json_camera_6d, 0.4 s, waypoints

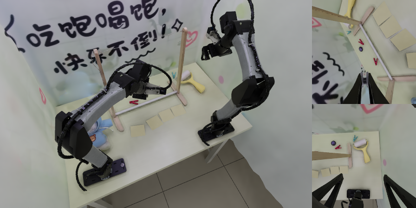R 281 -244 885, -17 16 97, 94 -28 21, 93. L -50 -73 850, 21 -1 98, -15 99 4, 15. Camera 878, 0 -58 -81
{"right": {"position": [0.281, -0.244, 0.885], "rotation": [-0.306, -0.947, 0.103, 0.938, -0.280, 0.205], "gripper": 0.093}, "left": {"position": [-0.050, -0.073, 0.850], "rotation": [0.966, 0.156, -0.204, -0.151, 0.988, 0.042], "gripper": 0.015}}

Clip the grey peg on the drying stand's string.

{"right": {"position": [0.281, -0.244, 0.885], "rotation": [-0.306, -0.947, 0.103, 0.938, -0.281, 0.206], "gripper": 0.093}, "left": {"position": [-0.027, -0.134, 0.777], "rotation": [0.894, 0.296, -0.336, -0.130, 0.889, 0.439], "gripper": 0.010}}
